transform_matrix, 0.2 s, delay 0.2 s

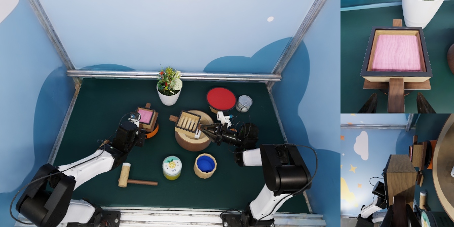R 342 -129 170, 32 95 1, 3 0 -100, 16. L 364 159 105, 79 -17 -59, -21 -98 0, 51. Camera -80 7 901, 56 1 -83, 3 -100 1
right matrix: 0.948 0.027 0.316 0.342 -0.316 -0.002 0.949 -0.129 0.026 -1.000 0.007 0.170; gripper: 0.016
left matrix: 0.573 -0.209 0.792 0.364 -0.123 -0.978 -0.169 0.159 0.810 -0.001 -0.587 0.105; gripper: 0.051

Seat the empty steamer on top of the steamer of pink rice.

right matrix: 0.975 -0.015 0.223 0.302 -0.224 -0.009 0.975 -0.081 -0.013 -1.000 -0.012 0.167; gripper: 0.000
left matrix: 0.560 -0.304 0.771 0.323 -0.165 -0.953 -0.255 0.170 0.812 0.016 -0.584 0.136; gripper: 0.052
